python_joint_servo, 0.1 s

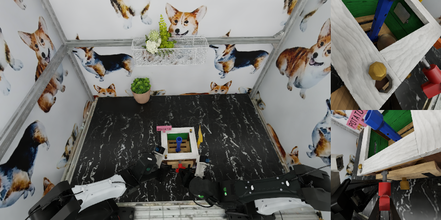R joints 81 70 27 6 39 81, 153 -13 121, 71 51 -48, 1 -69 -73, 11. L joints -49 66 19 10 6 -25, 188 49 85, 42 -68 -59, -58 -71 40, 0. Camera -130 61 891, 64 -1 -76, -3 -100 -1
right.servo_j([1.409, 1.215, 0.466, 0.108, 0.679, 1.416])
right.gripper.move(0.011)
left.servo_j([-0.863, 1.146, 0.333, 0.181, 0.113, -0.443])
left.gripper.move(0.000)

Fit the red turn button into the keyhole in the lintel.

right.servo_j([1.402, 1.233, 0.449, 0.126, 0.676, 1.407])
right.gripper.move(0.000)
